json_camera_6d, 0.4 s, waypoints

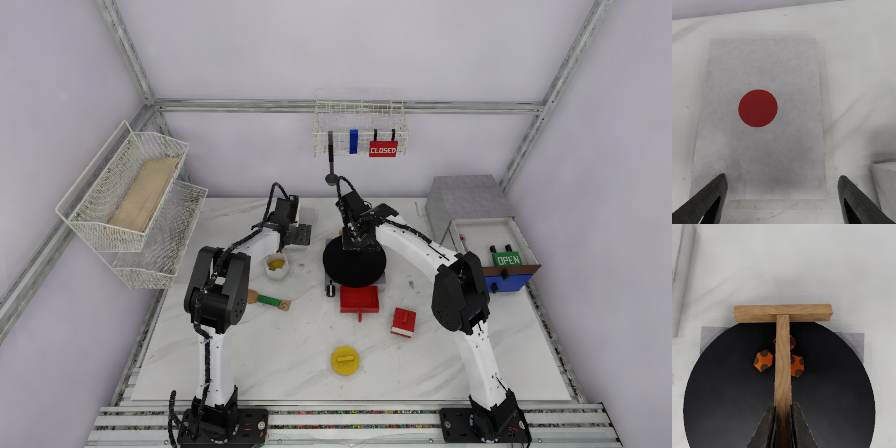R 65 58 975, -5 24 97, 100 -3 6, 11. L -133 29 1046, 9 1 100, 99 10 -9, 74. Camera 890, 1 -65 -76
{"right": {"position": [0.065, 0.058, 0.975], "rotation": [-0.042, -0.971, 0.235, 0.998, -0.029, 0.056], "gripper": 0.011}, "left": {"position": [-0.133, 0.029, 1.046], "rotation": [0.102, -0.995, 0.000, 0.991, 0.102, -0.088], "gripper": 0.074}}

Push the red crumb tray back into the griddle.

{"right": {"position": [0.067, 0.086, 0.964], "rotation": [-0.050, -0.967, 0.249, 0.998, -0.040, 0.044], "gripper": 0.000}, "left": {"position": [-0.128, 0.047, 1.059], "rotation": [0.087, -0.996, 0.009, 0.994, 0.086, -0.066], "gripper": 0.075}}
